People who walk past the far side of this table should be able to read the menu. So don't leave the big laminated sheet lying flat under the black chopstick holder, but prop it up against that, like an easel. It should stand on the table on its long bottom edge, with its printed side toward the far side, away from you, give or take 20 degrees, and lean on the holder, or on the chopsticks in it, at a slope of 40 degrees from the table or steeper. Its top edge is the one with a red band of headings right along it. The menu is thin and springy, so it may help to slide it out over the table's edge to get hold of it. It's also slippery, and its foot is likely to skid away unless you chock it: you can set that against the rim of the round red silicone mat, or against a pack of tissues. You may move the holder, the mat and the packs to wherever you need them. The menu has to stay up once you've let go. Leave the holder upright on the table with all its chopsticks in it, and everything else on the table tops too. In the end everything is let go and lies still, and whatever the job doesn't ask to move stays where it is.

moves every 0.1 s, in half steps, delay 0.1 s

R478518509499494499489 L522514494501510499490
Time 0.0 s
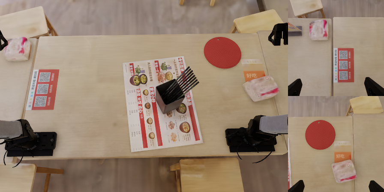C568 R621662372500588547600499501095 L373662365498588547600500504095

R454536517497488494489 L545526487503520497490
R437550523496484493494 L565536481506528497494
R455530518500490494500 L552518489508524497500
R462524522503492494489 L554514493511526497488
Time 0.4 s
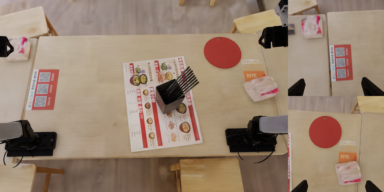C568 R613669373497590544599498510084 L379668362502589545600499496085

R457530525503492494489 L556518496511528497489
R443544529498486493494 L573532489508534494494
R457534522498490496500 L555518494508526494500
R460534525500492494489 L554516496511524494489
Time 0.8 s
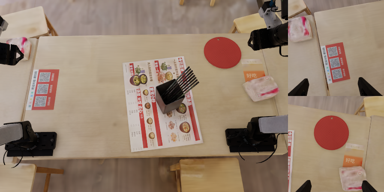C568 R605675376496590543598496519074 L387673359509588546598499482075

R456540527498492493489 L558520494511526494489
R439550530497486492494 L573530487510534493494
R455538524497490494500 L555518491508524494500
R460538525498492493489 L555516494508524494489
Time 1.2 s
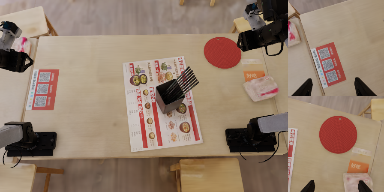C568 R596681380495591540596494527064 L395677357517587546595498469064

R454538525501490493489 L561520494510526493489
R437550529497486492494 L573530487510532493494
R455540521497490494500 L553520490508522494500
R458540524498492493489 L554516493510522493488
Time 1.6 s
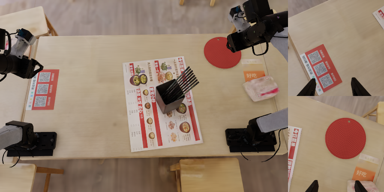C568 R588688383494592538594491534054 L404683354524586545590498456054

R455538524498490493489 L558518494508524491488
R439550527497484492494 L572530488508530491494
R453542521496488493500 L555518491505522491500
R454536523498488493489 L556516493508520491489
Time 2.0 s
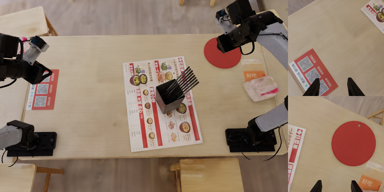C568 R580695386495593535591490541043 L412688352531585543583498444043

R451534525501488493489 L562516493510522490489
R436542530500484492494 L575528485510528490494
R450528527500488494500 L552518491507520490500
R450526530501486496489 L552514494508520491489
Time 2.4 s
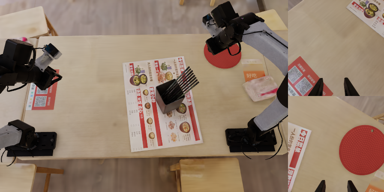C568 R572703388495595532587488548033 L421693349538584540574498433033

R447524533503484494489 L561516494510522490489
R433534536501480493494 L575528485508530491494
R447528524500484494500 L555520491505520491500
R450532521500484494489 L555518494505520491489
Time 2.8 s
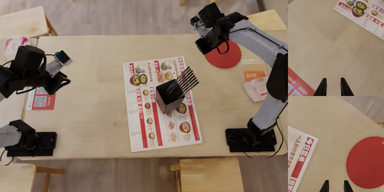C568 R563709392495595530583487554023 L429697347544582536565499424022

R448530526501484493489 L562520493507524490489
R433538533500480492494 L576530484507532490493
R447532524498484493500 L558522488505524491500
R451536520498484493493 L562518490507524490489
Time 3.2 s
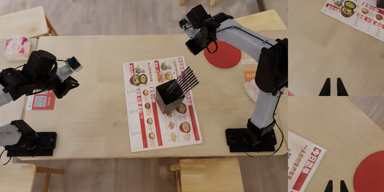C568 R553716396495596528577486562013 L438703344550581531555499416011

R450536521498484493493 L570518489508528488489
R439540527498482493500 L577528482507534490500
R437550523497484492496 L556520487505526491500
R447550516497486492500 L535504495505516491500
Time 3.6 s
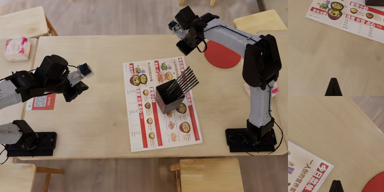C568 R546722400495596527573485567001 L446708343554580527545499411000

R465536511498490493500 L523490499507508490500
R473530511500494494500 L517492497504506493500
R478524512 L511496494501506496500
R478524512 L508498494501506496500
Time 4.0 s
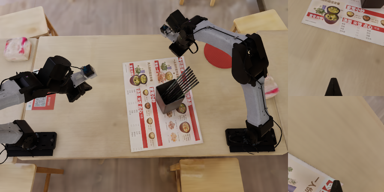C568 R540728402495596526570485570000 L449707343557578527542501409000

R479524508 L507498496
R486524503 L504500496
R490522502 L503498497
R496520502
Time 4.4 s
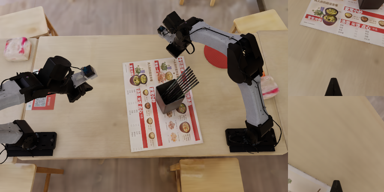C568 R537731403495596526569484571000 L449707343558577526540500409000

R497522500
R500530497
R503534494
R504532490496500493500
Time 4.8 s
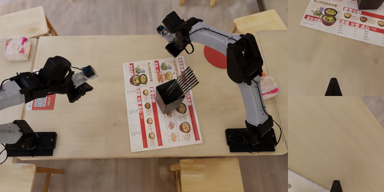C568 R536732404494596528569484570000 L450707342559577526540500408000

R504528490496500493500
R504522490497500494500
R504522490497500494500
R504520490496500493500
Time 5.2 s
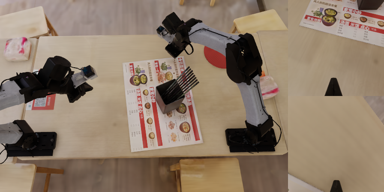C568 R537733404494596528569484570000 L450707342559577526540500408000

R504518490496500493500
R504514493496500496500
R503508494
R503508494
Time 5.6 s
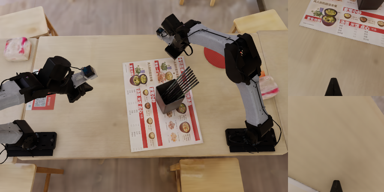C568 R537734404495596528569483571000 L450707342559577526540500408000

R504508496
R503506497
R501506496
R501506496
R501506496
R503506497
R503506497
R501506496
R503506497
R503506497
R503506497
R508508488
R515510481
R530510468
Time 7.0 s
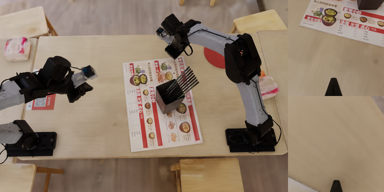C568 R537734404495596528569483570000 L450707342559577526540500408000

R543512455497500494500
R563512442494500489500
R579512434490500485500
R591514427490500482500
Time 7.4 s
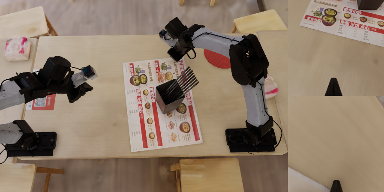C568 R540734400494595531569482570000 L450707342559577526540500408000

R595514419488500481500
R598514414487498479500
R599514412485498478500
R595514408485496478500
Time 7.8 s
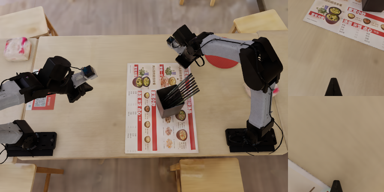C568 R550734391498595532569478569000 L450707342559577526540500408000

R593514404484496479500
R500500500500500500500
R500500500
R488500510
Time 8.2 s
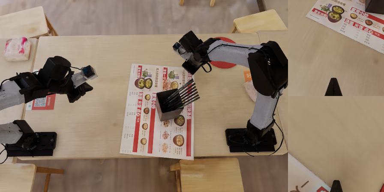C568 R556734386502595531568476570000 L450707342559577526540500408000

R489500512
R490500513
R490500510
R493500507
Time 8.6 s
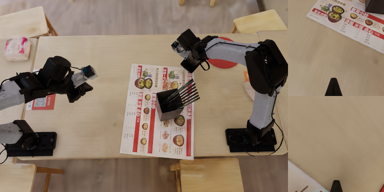C568 R555734387503595530567476570000 L450707342559577526540500408000

R493500504
R493500504
R492472506 L516502474500508500500
R492446509502498504500 L532504448500516500500
R472424504499486507514 L545504429500520500500
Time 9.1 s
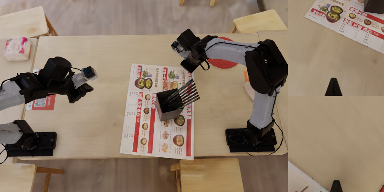C568 R555734387503596529567476570000 L451707340559577524537500407000

R452402499499474510507 L546504431499518499500
R458414501502476510500 L531500461500508497500
R449414490502470510500 L532500467500508497500
R444414480499462510505 L537502461501510496500
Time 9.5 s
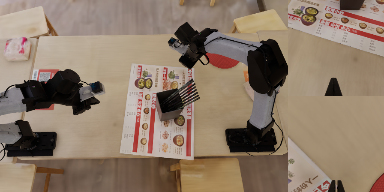C568 R551727386500597525562480576005 L457708328561577515524500403000

R447418486500466511505 L536502465501508496500
R442412486500464514508 L538504459500510497500
R440412482499460513506 L541504459500510497500
R450422483499466510500 L537504466500508497500
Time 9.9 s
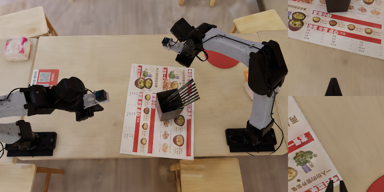C568 R543719383494598521550485585012 L462709320563577510516500401000

R443420479498462511506 L543500461501510496500
R443422473495458511506 L548496458501512496500
R453430477496464510500 L544494465501510496500
R450424472496462510506 L550490462501510493500
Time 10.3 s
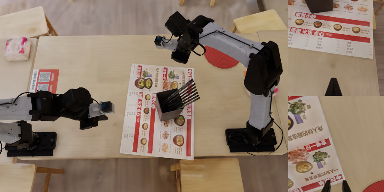C568 R535711381488598516535489593019 L466712311562578503506499400000

R448420465495458511506 L557482457501512490500
R455430472496466510500 L554480463501510490500
R458430457495464511506 L542478485501504490500
R463432443493460510505 L528478505501496490500
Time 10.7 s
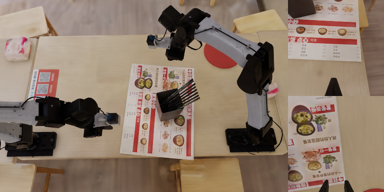C568 R527703377483598509518494598027 L471713303562578497497499400000

R464432425493458510505 L524480509501496490500
R468432412493458513500 L523480511501496493500
R479444426495466511500 L521482509501496493500
R489444424498472514500 L519484507500496494500
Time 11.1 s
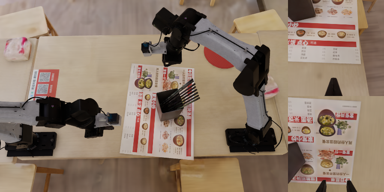C568 R522700367482598501501500600031 L472711303563577498497500400000

R498440421500474517500 L511492505
R500438415502476518500 L506498503
R492432435505480521500
R490434449506484522505
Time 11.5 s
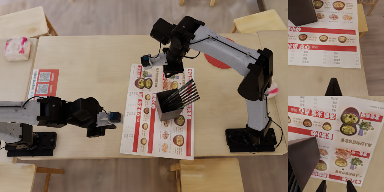C568 R523699355484599493490505599031 L474710304565576498498499400000

R492444459506486520505
R496450458505488518500
R492448459506488520500
R492446465506488522500
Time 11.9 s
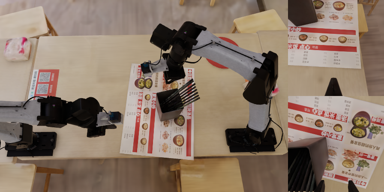C568 R523698349484598491485506599035 L474710304565576498498499400000

R491444472506490522500
R492446476508492521500
R491448478506492520500
R492450476506492520500
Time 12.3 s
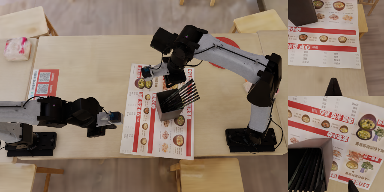C568 R523698344483598490481507598035 L474710304565576498498499400000

R494450478506492520500
R494450483506494520500
R493448487506494520500
R491448492506496520500
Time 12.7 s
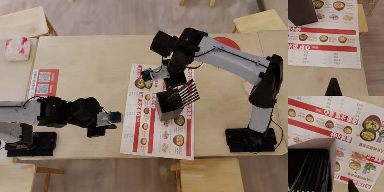C568 R523697342484598490480507598035 L474710304565576498498499400000

R493450493506496520500
R493450493506496520500
R493450493506496520500
R494454495506496517500
R496468496505496513500
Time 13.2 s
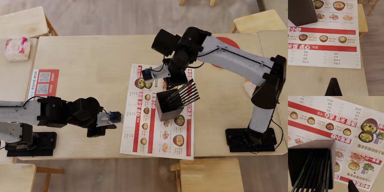C568 R522694342479597491479505598035 L474710304565576498498499400000

R496486499502498507500
hold
R499504501
R501504501
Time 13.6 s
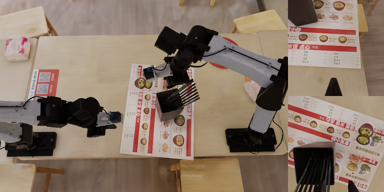C568 R522691341475596492477502597035 L474710304565576498498499400000

R501504501
hold
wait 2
R500522497
R497542494500500497500
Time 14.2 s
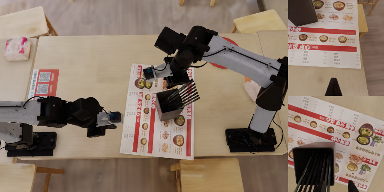C568 R522691341475596492477503597035 L474710304565576498498499400000

R494558492
R487554490
R483548495504502504500
R480542498504504504500
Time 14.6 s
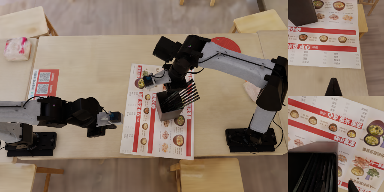C568 R522703338479597489476506597035 L474710304565576498498499400000

R482530502506504505500
R482522505506504505500
R485520505506504503500
R487518505504504501500
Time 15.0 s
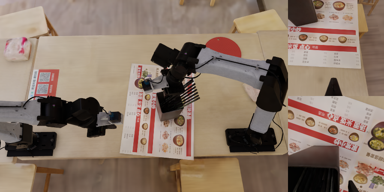C568 R521707338477597490476505597035 L474710304565576498498499400000

R490514505
R496512504
R497510506503504497465
R502510504503504497464
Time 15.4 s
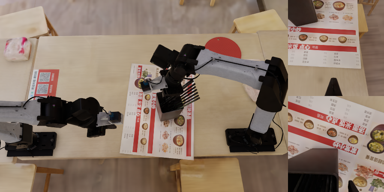C568 R519708338476597490476504597015 L474710304565576498498499400000

R502510504503504497485
R503510503
R503508503
R503508503
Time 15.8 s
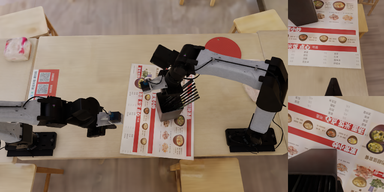C568 R519708338475597491476503597002 L474710304565576498498499400000

R503508503
R503508503
R503490503
R501472501
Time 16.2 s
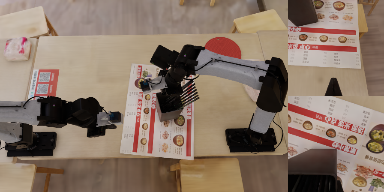C568 R519708338475597491477503597002 L474710304565576498498499400000

R501454501
R501436501
R499442499
R497454497
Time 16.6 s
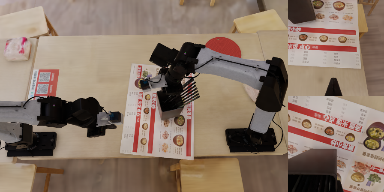C568 R520705339477597494479501598002 L474710304565576498498499400000

R500472494
R498476493
R496474496
R493474496497498506499
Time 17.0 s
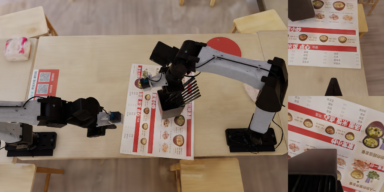C568 R520703339479597493479502598002 L474710304565576498498499400000

R491476497497498506499
R493484496
R497492494
R498496496
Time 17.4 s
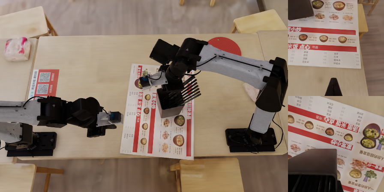C568 R519701339477597494479501598002 L474710304565576498498499400000

R498498496
hold
hold
hold
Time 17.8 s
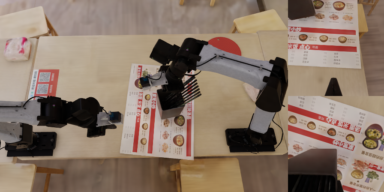C568 R520701338477597492478503598002 L474710304565576498498499400000

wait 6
R513498510500516500499
R529498516500530500499
R540498519500540500499 L528504496
R547496523501546501499 L558510494
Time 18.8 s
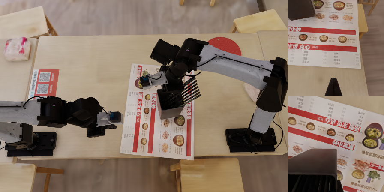C568 R521702339476597492486504599002 L475710304565576498498499400000

R542490523503542500499 L572512491500502497500
R537492524504542501499 L583508488501502493500
R537496524506544500499 L589500485501502490500
R537500522504542498499 L587496486500502489500
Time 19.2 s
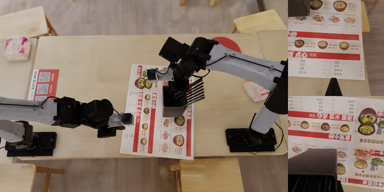C568 R526701341475597496502505600002 L484714304562578498498499400000

R540496524504542498499 L590498486500500489500
R539496526506544500499 L589502485500500492500
R539496526506542500499 L583502485500502492500
R540496524506542500499 L584504483500502492500
